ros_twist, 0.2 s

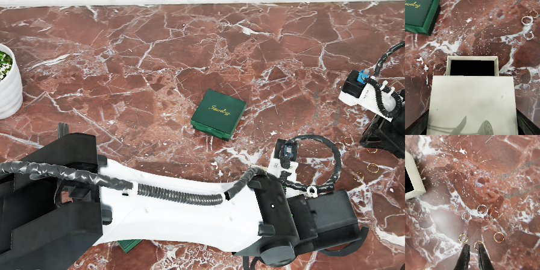R 289 -306 88, 22 34 -91, 81 -58 -2, 12. L 180 -127 65, 63 -12 -77, -21 -98 -2, 88. Camera -119 -12 727, 55 0 -83, -1 -100 0

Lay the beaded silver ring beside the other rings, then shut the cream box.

right_twist: {linear: {x: 0.000, y: 0.000, z: 0.000}, angular: {x: 0.00, y: 0.00, z: 0.00}}
right_gripper: {position: 0.013}
left_twist: {linear: {x: 0.062, y: -0.052, z: 0.012}, angular: {x: 0.22, y: -0.40, z: 0.02}}
left_gripper: {position: 0.086}
